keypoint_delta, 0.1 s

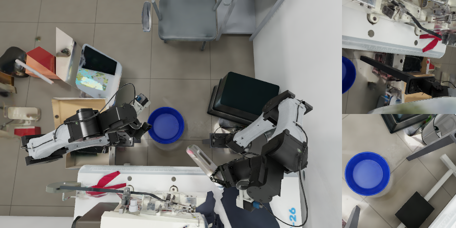R -113 700 90, 50 85 19, 69 -26 -67, 87. L 163 643 -111, -57 77 -30, -76 -63 -16, 56. Camera 1705, 0 99 16, 100 0 0

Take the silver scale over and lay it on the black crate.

R499501499500502501504498494 L520492494530507463517490464
